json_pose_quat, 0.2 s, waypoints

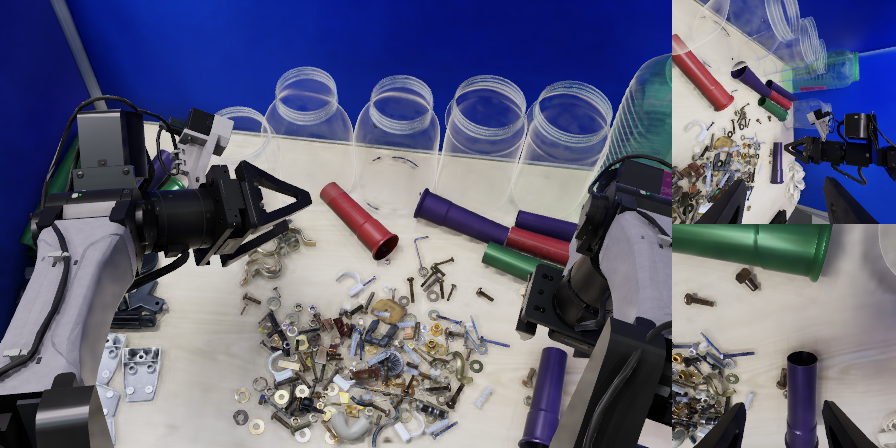R 262 -211 72, 3 5 -100, -22 -97 -6, 57. L 304 90 199, 45 -80 -39, -2 -45 90, 57. Camera -86 -17 811, 53 8 -85, 14 -99 0
{"right": {"position": [0.262, -0.211, 0.072], "rotation": [0.027, -0.993, 0.111, -0.011], "gripper": 0.057}, "left": {"position": [0.304, 0.090, 0.199], "rotation": [0.514, 0.826, 0.116, 0.203], "gripper": 0.057}}

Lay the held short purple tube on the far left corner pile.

{"right": {"position": [0.247, -0.221, 0.066], "rotation": [0.006, -0.993, 0.115, 0.025]}, "left": {"gripper": 0.056}}
